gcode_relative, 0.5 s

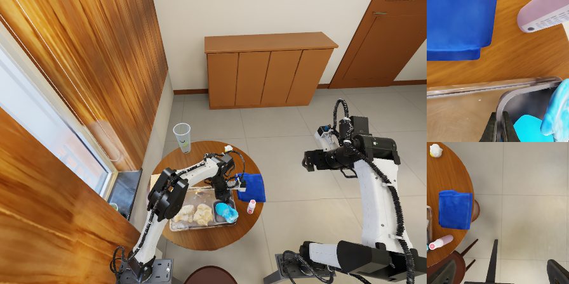R 272 -351 311, 46 2 -89, 3 -100 -1, 94. L 263 -27 35, -32 -28 -90, -94 -5 35, 6. Camera -100 26 871, 66 0 -75, -3 -100 -3

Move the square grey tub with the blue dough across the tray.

T1 G91 G1 X0.0 Y0.0 Z0.0 A0.0 B0.0 C0.0 S94.0
T2 G91 G1 X0.1 Y0.3 Z-0.2 A0.1 B0.0 C0.2 S0.0
